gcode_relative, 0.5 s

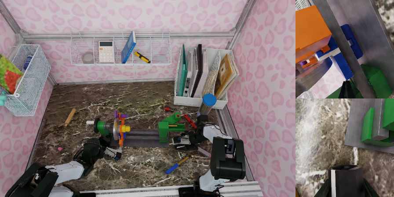R 249 -249 24, 4 55 -83, 99 7 10, 46. L 303 144 62, 80 -36 -48, -27 50 -82, 0. Camera -88 -45 979, 57 -3 -82, -5 -100 0

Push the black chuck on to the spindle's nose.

T1 G91 G1 X0.0 Y0.0 Z0.0 A-0.1 B-0.1 C0.0 S2.2
T2 G91 G1 X-0.1 Y-5.8 Z-2.9
